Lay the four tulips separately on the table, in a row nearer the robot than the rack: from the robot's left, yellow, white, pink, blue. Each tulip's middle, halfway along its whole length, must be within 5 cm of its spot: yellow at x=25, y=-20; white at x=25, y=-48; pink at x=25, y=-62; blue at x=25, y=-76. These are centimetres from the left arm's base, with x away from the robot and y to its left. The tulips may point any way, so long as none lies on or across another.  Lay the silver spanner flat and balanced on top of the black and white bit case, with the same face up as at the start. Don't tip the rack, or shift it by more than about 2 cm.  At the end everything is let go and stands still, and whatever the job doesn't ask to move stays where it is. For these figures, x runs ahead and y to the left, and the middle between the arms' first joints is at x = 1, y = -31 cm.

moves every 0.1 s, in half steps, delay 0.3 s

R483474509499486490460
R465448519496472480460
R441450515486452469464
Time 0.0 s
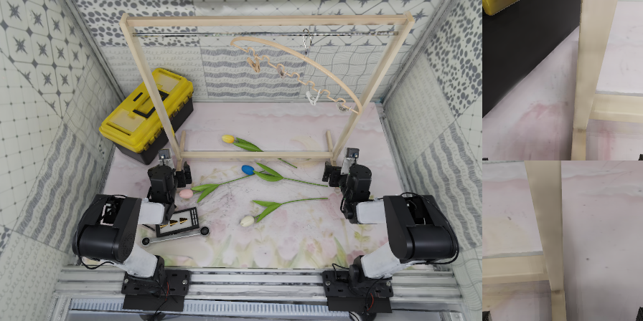C559 R586714372507545589600500492092 L436715373491545589600501510093

R422462506475436464485
R411494485461426459492
R407518469451420458500
R405532459445416460500
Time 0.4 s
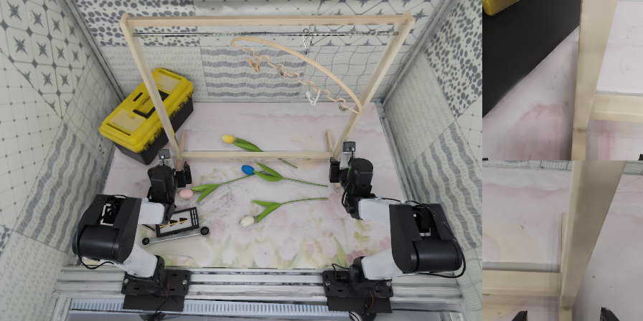C559 R582707375501545589599491504043 L436715373491545589600501510093

R406536455443412464500
R406536449446408470500
R407542441444408474500
R405538433444406480500
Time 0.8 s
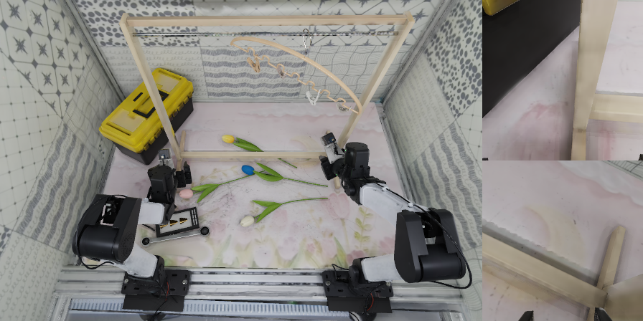C559 R570705375481562576587475542039 L436715373491545589600501510093

R402530431447404488500
R406536431450410496500
R410546429452416500500
R436566425460442503500
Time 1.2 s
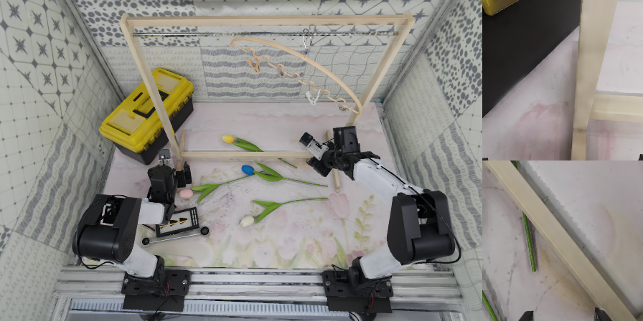C559 R557707373464580548558478579039 L436715373491545589600501510093

R458574427468464502500
R479550441478482504500
R487530459482490503500
R488514473486494505500
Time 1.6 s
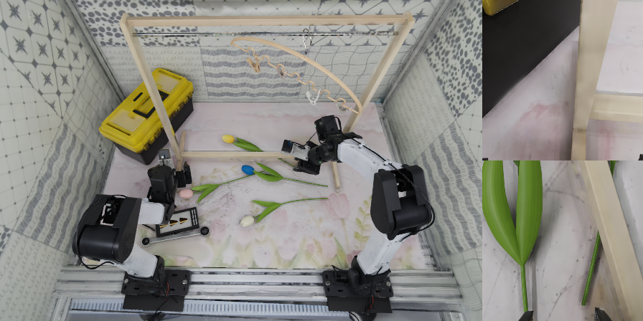C559 R546714369455587520525492596039 L436715373491545589600501510093

R488510475488496505500
R488508477488496505500
R488508477488496505500
R488508475488496505500
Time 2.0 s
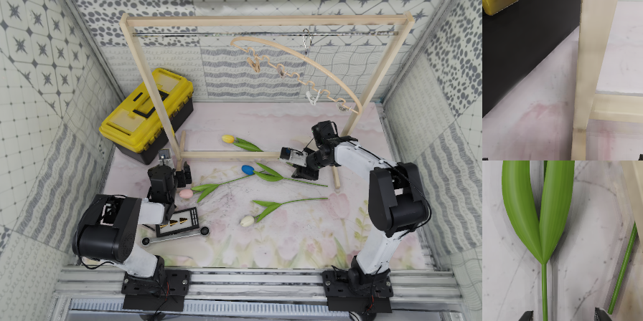C559 R545718366455588514522495598039 L436715373491545589600501510093

R488508475488496505500
R488508475488496505500
R488510475488496505500
R488510475488496505500
R490510479488496505500
R492510479490496503500
R492510481490498503500
R494508480490498503500
R494508480490498503500
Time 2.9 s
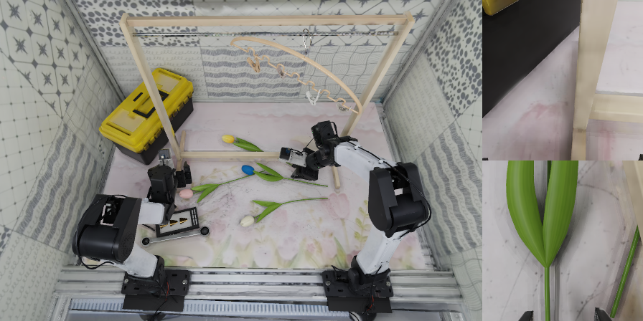C559 R544718365453587514521496598039 L436715373491545589600501510093

R494508480490498503500
R494508480490498501500
R494508480490498501500
R495508482490498501500
R497508484492498501500
R497508486492498503500
R497506486492498503500
R497506486492498503500
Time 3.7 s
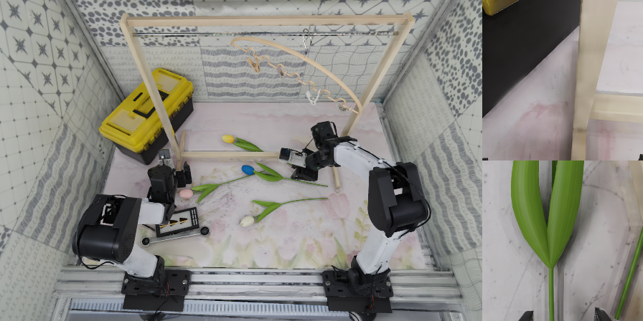C559 R544718364453588512520497598039 L436715373491545589600501510093

R497506488494500500500
R497506488494500500500
R497506488494500500500
R497506488494500500500
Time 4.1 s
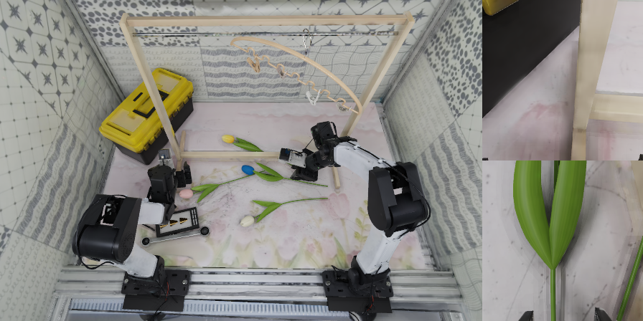C559 R544718364453587512520498598039 L436715373491545589600501510093

R499506488494500500500
R499506488494500500500
R497506488494500500500
R497506488494500500500
R491518487494500500500
R485530485494500500500
R483540487494500500500
R483542491
R486540497
R488536501
R492532501
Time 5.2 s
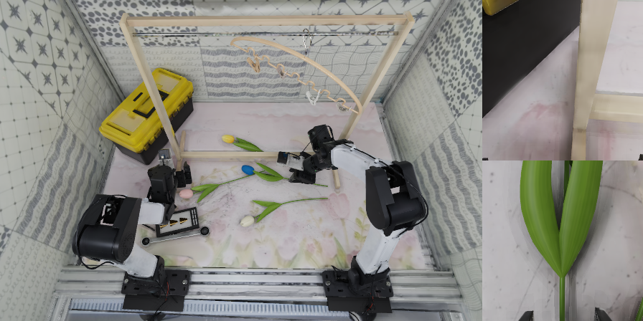C559 R542722363453587510519499598039 L436715373491545589600501510093

R494530500
R498528498
R498526496
R498520496496502500461
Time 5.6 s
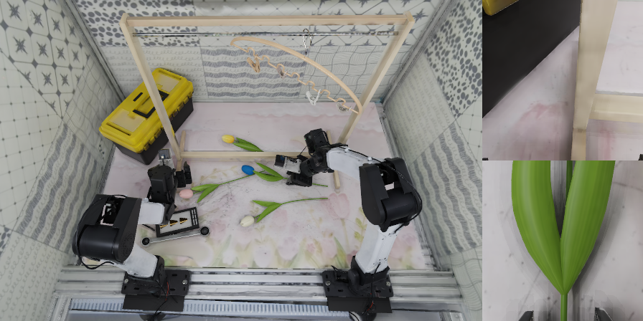C559 R541727363452587510519499598039 L436715373491545589600501510093

R499520492494502498461
R503520492494504496483
R505520490494504496500
R505520490494504496500
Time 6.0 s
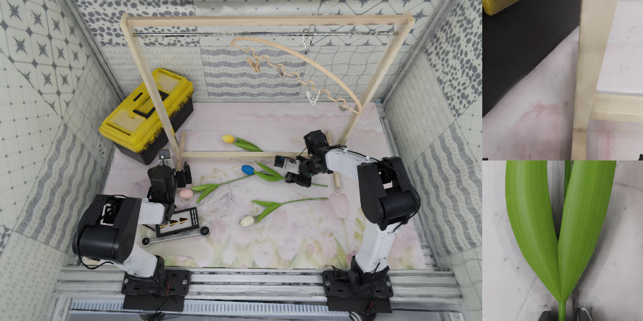C559 R540728363451587511519499598010 L436715373491545589600501510093

R505520490494502496500
R502474502500502498499
R499426514508502499499
R502396506508502499499
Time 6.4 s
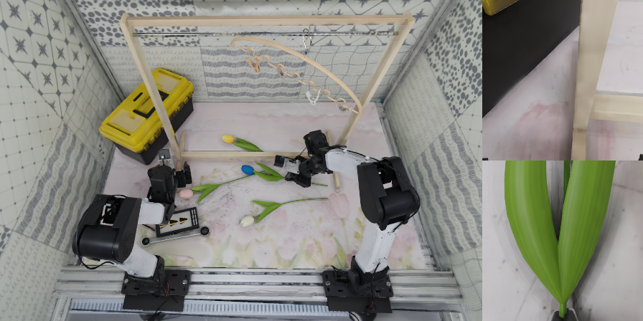C559 R540728363451586511519499598002 L436715373491545589600501510093

R506368500510502499499
R511368483506502500499
R516384469498502496499
R517414463492502495499
R519436464490502495499
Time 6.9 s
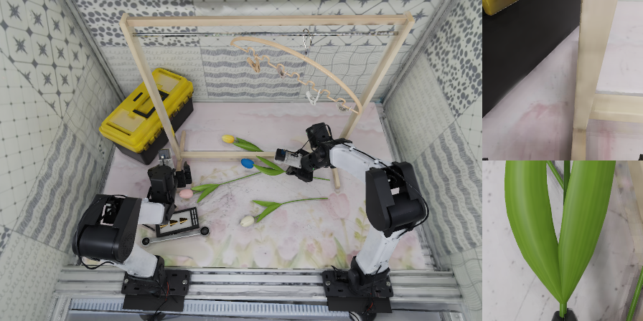C559 R540716365450585514519495598002 L436715373491545589600501510093

R518468469488502495499
R516490475488502495499
R511494483494502494499
R510492493
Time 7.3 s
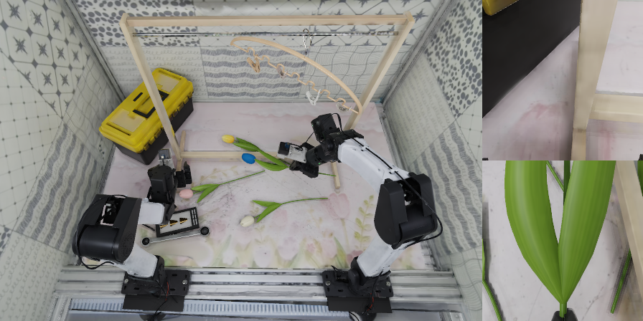C559 R541704361450586512519497598002 L436715373491545589600501510093

R508490497
R508490497
R508490499
R508490499
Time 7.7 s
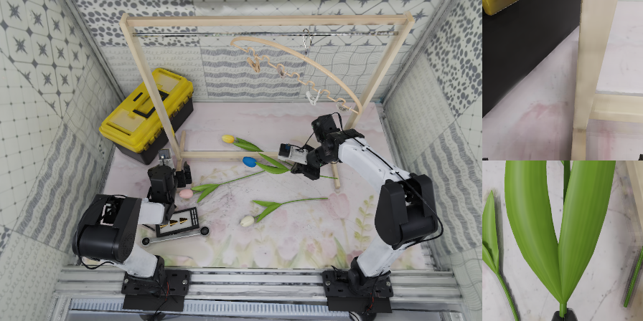C559 R541705358452587509519501598002 L436715373491545589600501510093

R508490499
R508490499
R508490499
R508490499
R506488502
R502488504
R500486504
R500486504
R500486506
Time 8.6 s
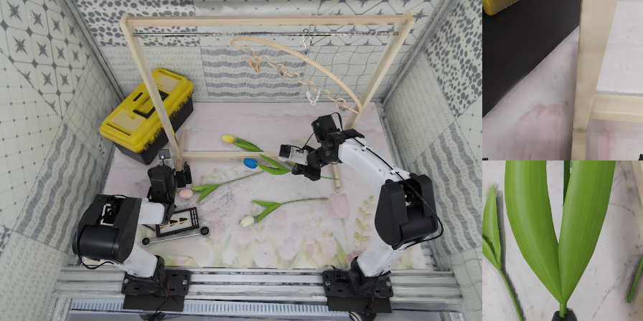C559 R542705358453588508520502598002 L436715373491545589600501510093

R526480494504508502499
R549472484506516504499
R591482461500532502499
R620500445494544500499
R637518433490556501499
R643528429488564501499
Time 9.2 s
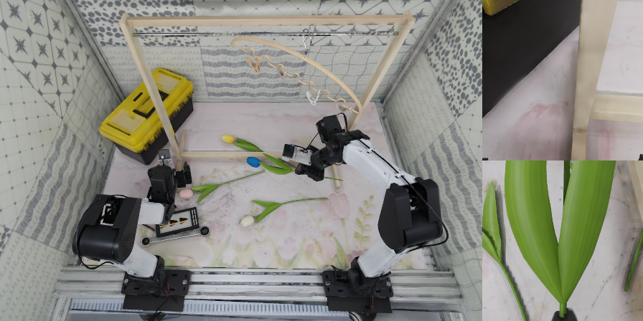C559 R547703356453588512524500597002 L436715373491545589600501510093

R645528429492572499499
R647526433496578496499
R640526437500580494499
R632528446502580494499
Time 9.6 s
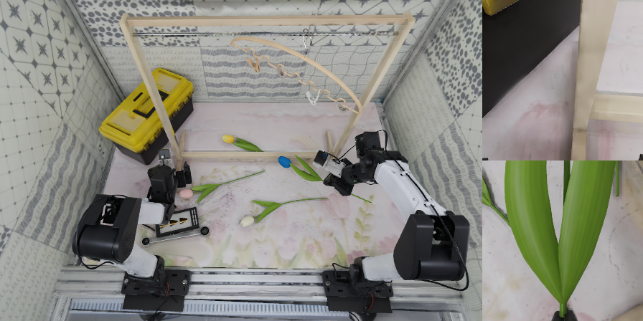C559 R570704346459588522553503585002 L436715373491545589600501510093

R611528457504570494499
R598526468504562494499
R600528470506566496499
R610532469508574495499
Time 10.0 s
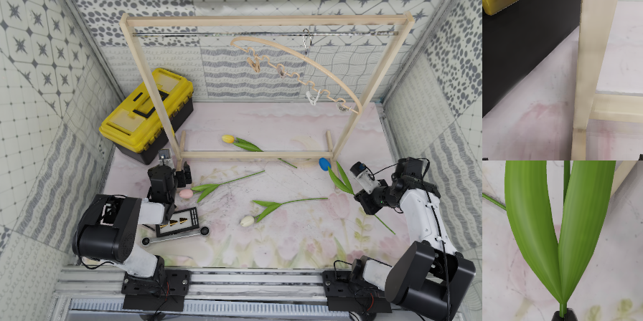C559 R593708334474590536584502554002 L436715373491545589600501510093

R620552465508584499499
R622568467508586501499
R591572483508562499499
R560568499508538497499
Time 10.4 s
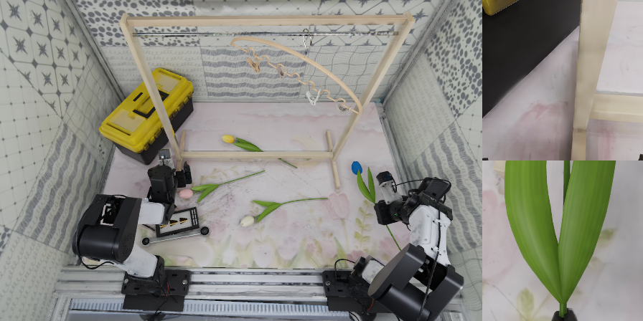C559 R609713328491590544598500519002 L436715373491545589600501510093

R535548511510518493499
R525534514509510491499
R519518513508506493537
R515510509506504494537
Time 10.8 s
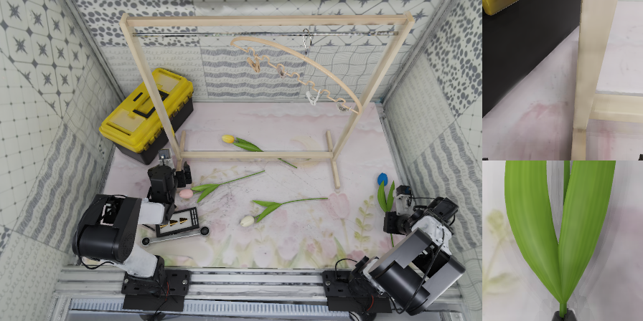C559 R620724323502590544599503488002 L436715373491545589600501510093

R510506503504504498524
R504508500
R502510498
R500510498
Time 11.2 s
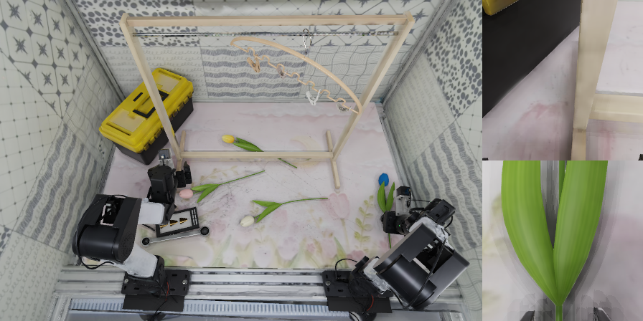C559 R622727324506588547599501487037 L436715373491545589600501510093

R500510498
R500510498
R500510498
R500510496
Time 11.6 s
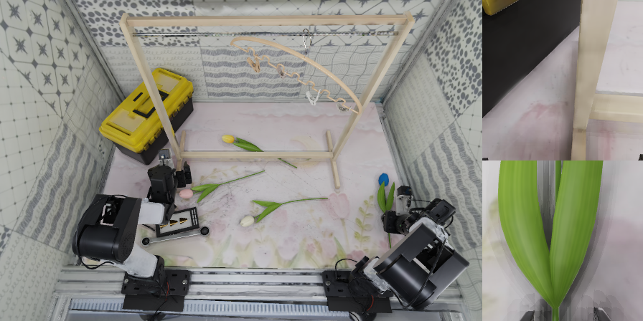C559 R623727325507588548599500486037 L436715373491545589600501510093

R500510496
R500510496
R498510496
R500510498
R498508498
R500506500
R500504500
R500506500
R500504500
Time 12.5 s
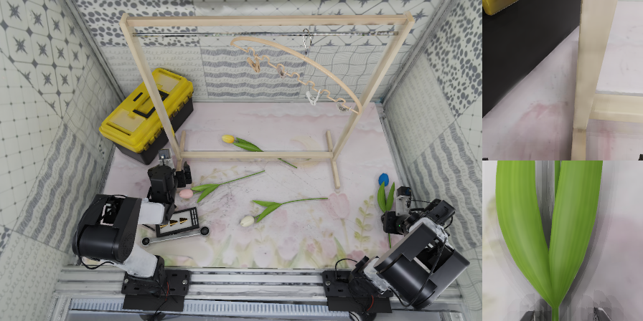C559 R623727324507588548599500486037 L436715373491545589600501510093

R500506498
R500506498
R500506498
R500506500
R500506500
R498504500
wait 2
R508468501504500494500
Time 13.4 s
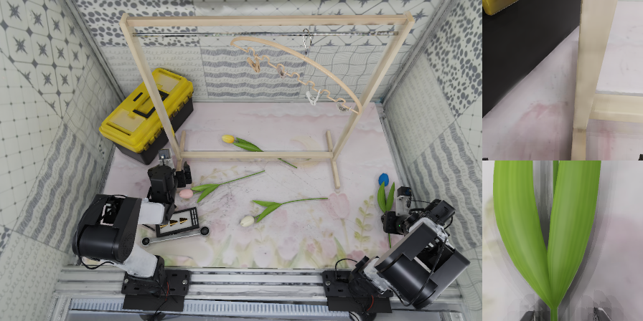C559 R623727324507588548599500485037 L436715373491545589600501510093

R516434505507500489500
R496404502503490490500
R474388500498478494500
R420420504482452505500
R374460506467430517500
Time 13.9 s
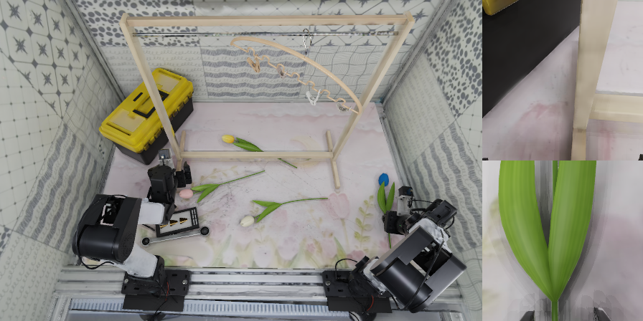C559 R623723324509587549599499485037 L436715373491545589600501510093

R350488508461414517500
R354494503461412513500
R366490504468410506500
R372484508474410502500
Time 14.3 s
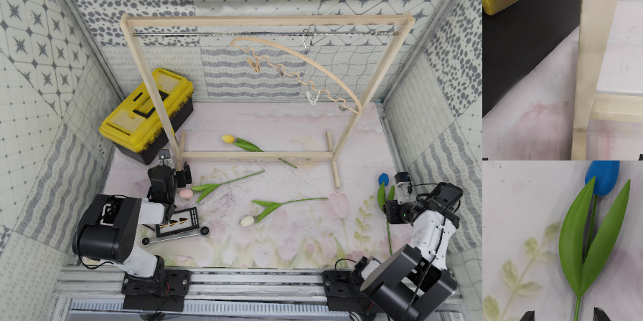C559 R614710329498588547600497509037 L436715373491545589600501510093

R376484510480410500500
R378486509482410497500
R379486511487408493500
R379488513491408491500
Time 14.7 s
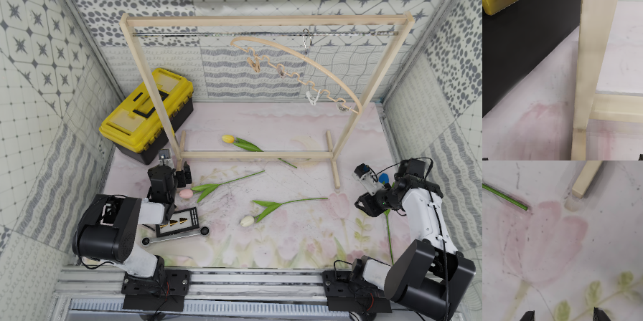C559 R591708333476593527583506555037 L436715373491545589600501510093

R377490515497408488500
R377492517501410488500
R373498520507410485500
R369502522513410483500
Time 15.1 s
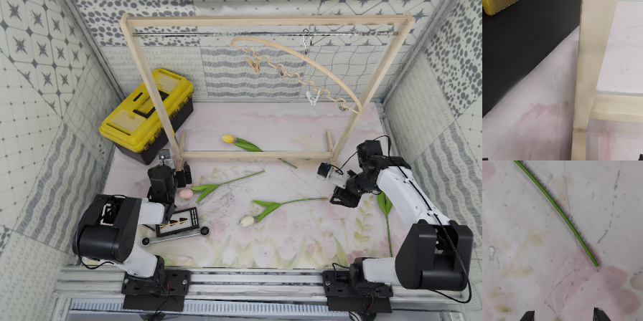C559 R570707336470595507547508588037 L436715373491545589600501510093

R383520521515422485500
R399534522517434485500
R448556508509460487500
R482566497503478490500
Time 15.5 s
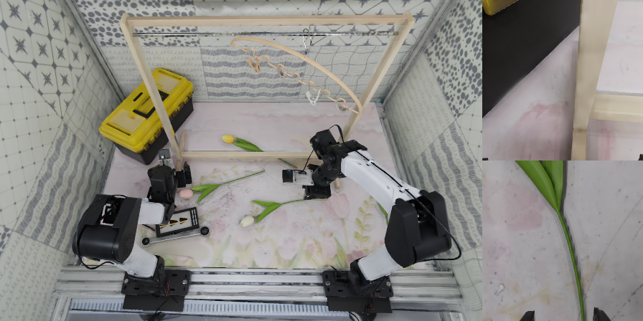C559 R547708340474597497501503600037 L436715373491545589600501510093

R502546496502490494500
R506530494500494494500
R502512500502494496500
R502508498
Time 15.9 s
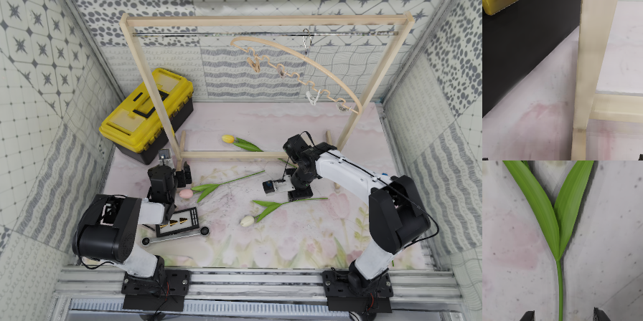C559 R538716341480598496480500598037 L436715373491545589600501510093

R502508494498496496500
R503508492498496496500
R503508490496496496500
R503508490496496496500
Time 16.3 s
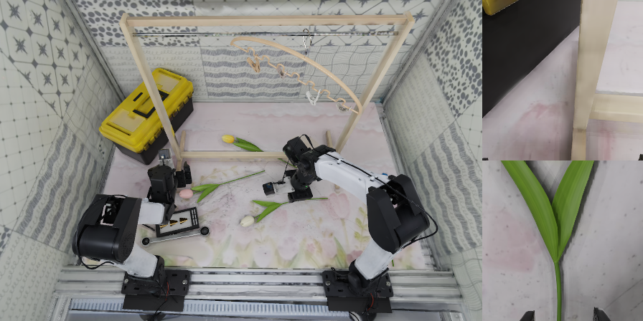C559 R538717341480598497480499598037 L436715373491545589600501510093

R503508490496496496500
R503508490496496496500
R503508490496496496500
R503508490496496496500
R503508490496496496500
R499522488496496496500
R493536487
R491542489
R488542497
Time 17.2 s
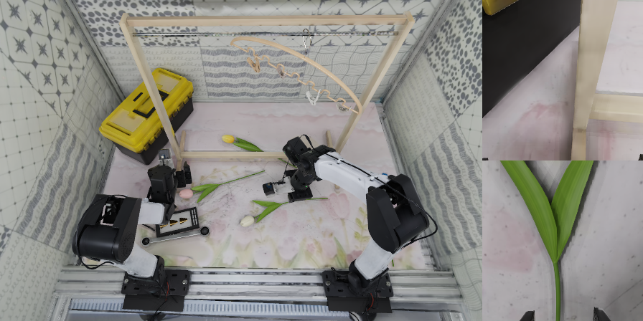C559 R538718341480598497479499598037 L436715373491545589600501510093

R488536505
R490532507
R492530507
R492526505
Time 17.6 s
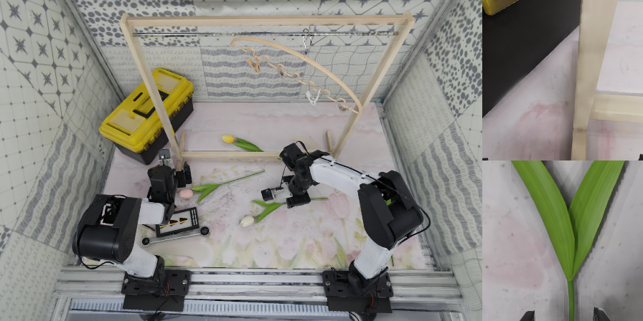C559 R538724339482598493477502597037 L436715373491545589600501510093

R494524504
R494522504
R494522504502502500463
R496522500502502500463
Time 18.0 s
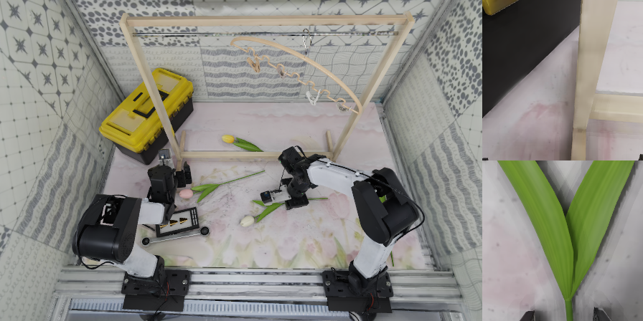C559 R537729339482598494477502597037 L436715373491545589600501510093

R499522492498502498483
R501522492
R501522492
R501522492
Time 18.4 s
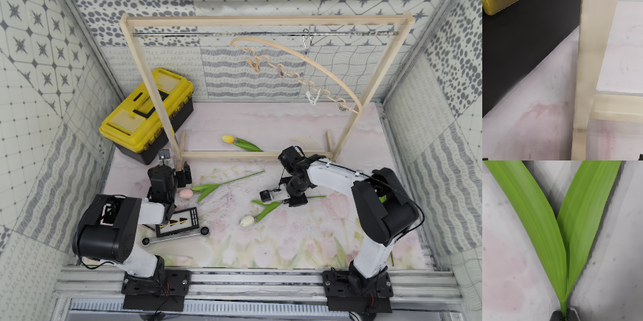C559 R536729341481598497477499597004 L436715373491545589600501510093

R494474502502502502497
R489426515508502505497
R489392513508502503497
R489364511510502505497
R494374502508502503497
R503400488
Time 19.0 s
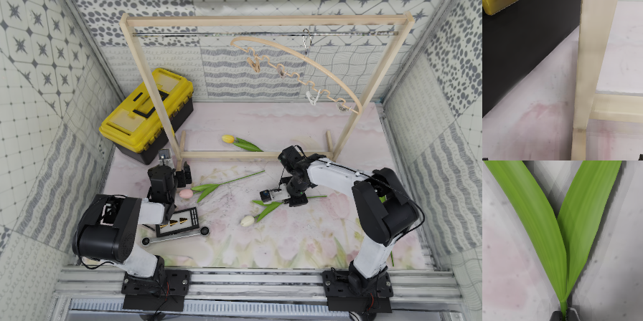C559 R536726341481598496477499597004 L436715373491545589600501510093

R512460475490504495497
R516500469483504491497
R512508475487502493497
R507506483492502495497
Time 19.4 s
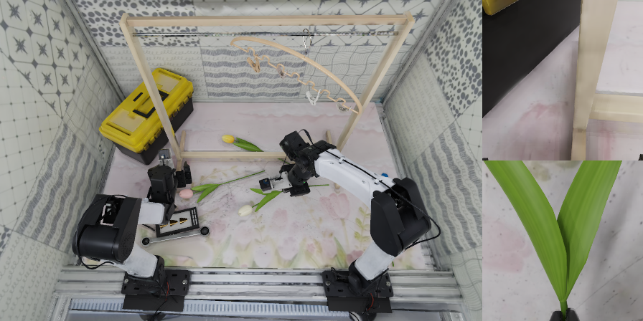C559 R535710343479598501477494597004 L436715373491545589600501510093

R505504488494502496497
R503502490
R501502492
R501500492
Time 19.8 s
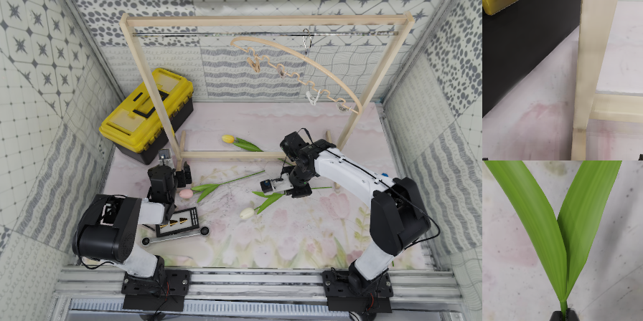C559 R536710341481598497477498597004 L436715373491545589600501510093

R501500492
R501500492
R502500494
R502500494
R502500494
R502500494
R502500494
R500500494
R500500496
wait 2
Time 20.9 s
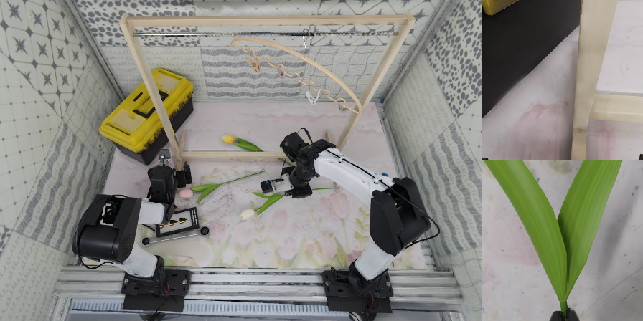C559 R536711340482598496477500597004 L436715373491545589600501510093

hold
R513496493502526500497
R527492488504554500497
R543496483504580498497
R549490490510596499497
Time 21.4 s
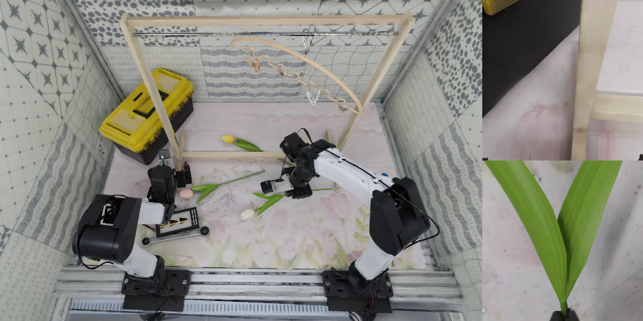C559 R537711340482598495479501598004 L436715373491545589600501510093

R550496498512606501497
R552504500512612501497
R552510504512616503497
R551510506514618505497
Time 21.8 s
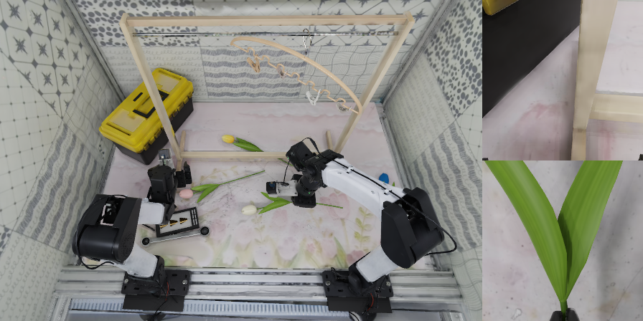C559 R543713333485599498512504599004 L436715373491545589600501510093

R551516508517618507497
R549522508519618509497
R537532513519592509497
R524540520519568509497
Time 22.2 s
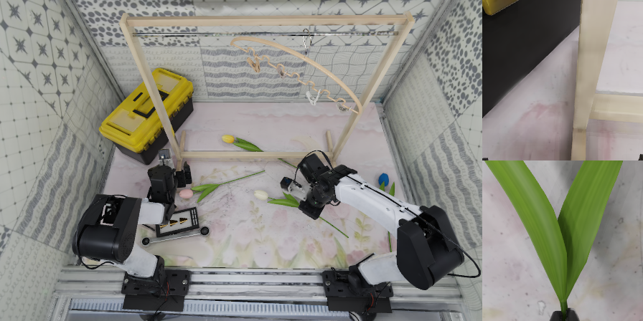C559 R552717328490599506562502579004 L436715373491545589600501510093

R510538529517540507497
R501534534514524505497
R497518536512514503535
R498506532512508503535
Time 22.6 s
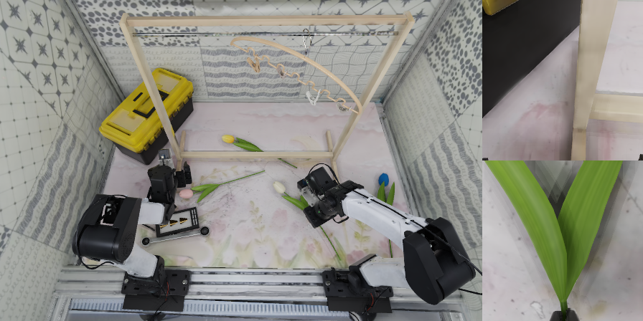C559 R558724324494599510588501547004 L436715373491545589600501510093

R502498524512506501524
R502496522510506501500
R504494520510504501500
R503494518510504501500
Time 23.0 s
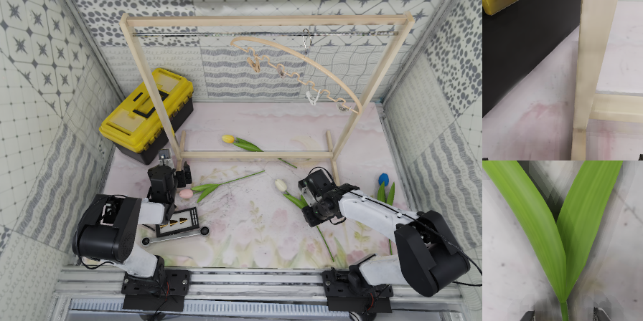C559 R558728326493599513591501541037 L436715373491545589600501510093

R503494518510504501500
R503494518510504501500
R503494518510504501500
R503494518508502501500
R503494518508502501500
R503494518510502501500
R502492520510502501500
R501494518510502501500
R501492518510502501500
R501492518510502501500
R501494518508502501500
R501494518508502501500
R501492518510502501500
R496458528516502505500 L492470497
R493422539523502508500 L481442493498498498500
R477398544515490507500 L470430474490496499500
R465388545506478504500 L459436461480496500500
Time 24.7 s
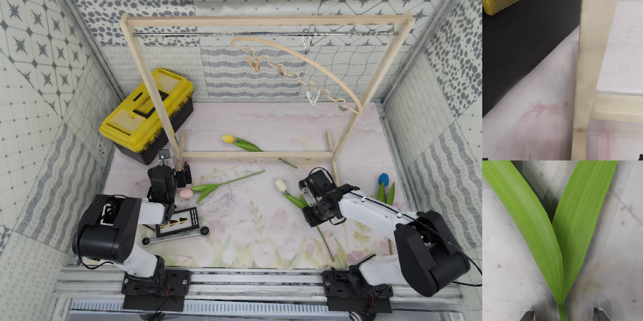C559 R558728326493599513592501540037 L436715373491545589600502510093

R434416551492450501500 L455468437464496499500
R411446549482428499500 L458496419450496498500
R388472553478410502500 L459504407444496496500
R378478558483402507500 L460500401441496494500
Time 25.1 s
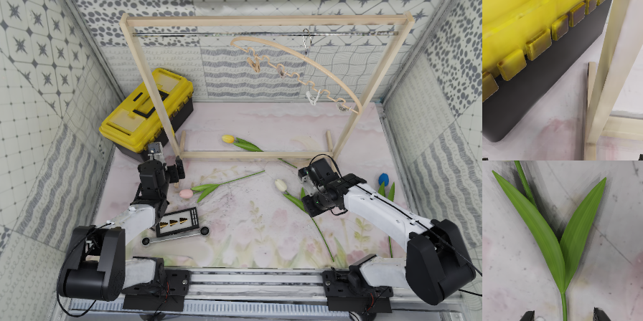C559 R554715333490598518590501544037 L430701370488544589599500513093

R370478562489398515500 L458494391439492491500
R367478564496396520500 L457490383437490487500
R362484563500396526500 L458492373430484481500
R362488561504396530500 L459496365426480478500
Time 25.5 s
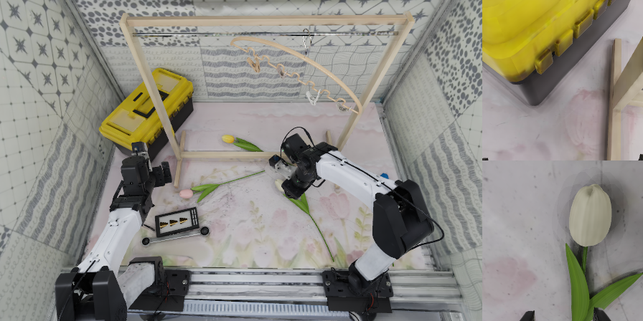C559 R537711344487599502565507576037 L422696360484560578598501519093

R360496559513398533500 L473500378434482477500
R358502557519400537500 L486508391442486478500
R369512544521412537500 L505526413454494481500
R380520533521424535500 L515534435465500485500
